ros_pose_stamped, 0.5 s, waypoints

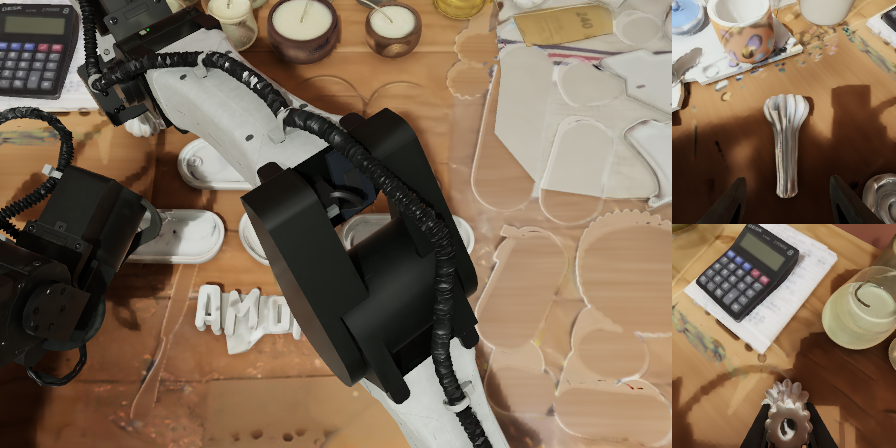R 500 171 88, 53 45 -72, 65 -76 0, 24. L 264 250 74, 39 63 -68, 85 -52 0, 59. Camera 43 -66 625, 46 1 -89, 1 -100 0
right_pose: {position: {x: 0.5003, y: 0.1708, z: 0.0879}, orientation: {x: -0.872, y: -0.318, z: -0.349, w: 0.130}}
right_gripper: {position: 0.0240}
left_pose: {position: {x: 0.2636, y: 0.2504, z: 0.0740}, orientation: {x: -0.799, y: -0.447, z: -0.351, w: 0.196}}
left_gripper: {position: 0.0591}

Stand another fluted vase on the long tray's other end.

right_pose: {position: {x: 0.5024, y: 0.1724, z: 0.1223}, orientation: {x: -0.868, y: -0.316, z: -0.358, w: 0.133}}
right_gripper: {position: 0.0073}
left_pose: {position: {x: 0.2635, y: 0.2504, z: 0.0738}, orientation: {x: -0.799, y: -0.447, z: -0.351, w: 0.197}}
left_gripper: {position: 0.0579}
